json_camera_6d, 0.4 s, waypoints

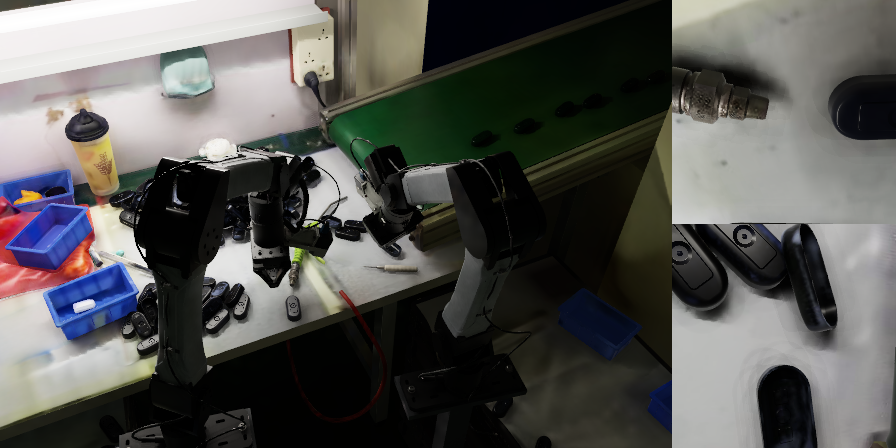R 105 18 1292, -4 31 95, 83 -51 20, 22. L -120 90 1218, 0 75 67, 15 66 -74, 56. Camera 935, 0 -75 -66
{"right": {"position": [0.105, 0.018, 1.292], "rotation": [-0.550, -0.799, 0.242, 0.834, -0.512, 0.205], "gripper": 0.022}, "left": {"position": [-0.120, 0.090, 1.218], "rotation": [0.989, -0.101, 0.108, 0.148, 0.658, -0.738], "gripper": 0.056}}

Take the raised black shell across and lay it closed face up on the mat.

{"right": {"position": [0.101, 0.034, 1.317], "rotation": [-0.548, -0.795, 0.261, 0.836, -0.509, 0.207], "gripper": 0.023}, "left": {"position": [-0.122, 0.112, 1.238], "rotation": [0.989, -0.096, 0.117, 0.151, 0.649, -0.746], "gripper": 0.051}}
